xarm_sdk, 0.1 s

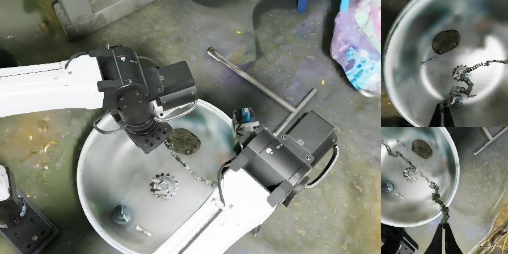R 308 -171 222, 19 22 -96, 77 -63 1, 6. L 282 43 153, 11 4 -99, -13 -99 -5, 6. Camera 69 -255 911, 33 30 -89, 66 -75 0
right.set_servo_cartesian([308.4, -171.4, 222.3, 179.5, -16.9, 50.8])
right.set_gripper_position(55)
left.set_servo_cartesian([281.8, 43.1, 153.3, -176.8, -6.2, -7.6])
left.set_gripper_position(53)

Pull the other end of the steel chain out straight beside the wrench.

right.set_servo_cartesian([315.2, -174.0, 227.0, 174.6, -15.0, 60.0])
right.set_gripper_position(0)
left.set_servo_cartesian([291.9, 71.1, 183.3, -174.0, -8.9, -19.0])
left.set_gripper_position(0)
